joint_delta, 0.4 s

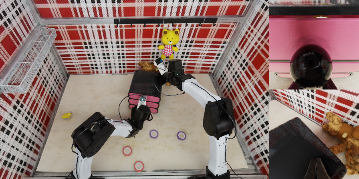R joints 18 120 102 -17 -16 -11, 558 -78 196, 66 49 -56, 60 -80 1, 0. L joints -46 112 55 29 -31 -15, 404 7 94, 89 -20 -41, -22 -98 0, 29. Camera -124 61 896, 63 -1 -77, -1 -100 0

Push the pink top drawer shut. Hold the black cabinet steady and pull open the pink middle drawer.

R502505499483502499500 L416376337504418439486
